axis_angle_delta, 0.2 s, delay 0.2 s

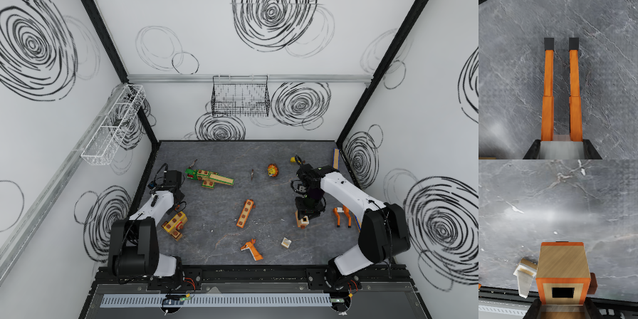R 210 -209 102, -22 10 -97, 1 -99 -10, 31. L 296 373 61, 31 36 -88, 84 -54 7, 31. Camera -126 65 886, 64 -1 -77, 0 -100 1

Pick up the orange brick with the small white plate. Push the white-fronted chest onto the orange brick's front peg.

right position: 4.5 9.9 4.8; rotation: 0.37 0.27 -0.89 39.6; gripper: 1.9
left position: 5.0 -10.6 5.7; rotation: -0.18 -0.33 -0.93 38.7; gripper: 1.8
